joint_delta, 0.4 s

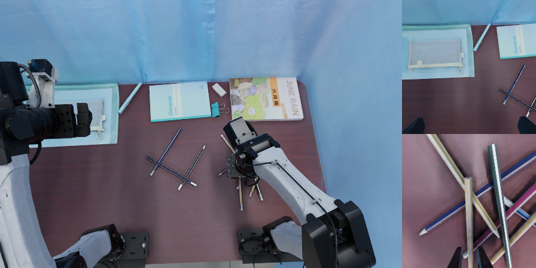R joints 23 79 45 -54 1 24, 201 -150 45, 4 0 -100, -3 -100 0, 18. L joints 12 76 99 -84 7 10, 273 268 313, 50 -1 -87, -1 -100 1, 95. Camera 15 -13 867, 35 -2 -93, -4 -100 1

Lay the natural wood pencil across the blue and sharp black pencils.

R496497501512510501501
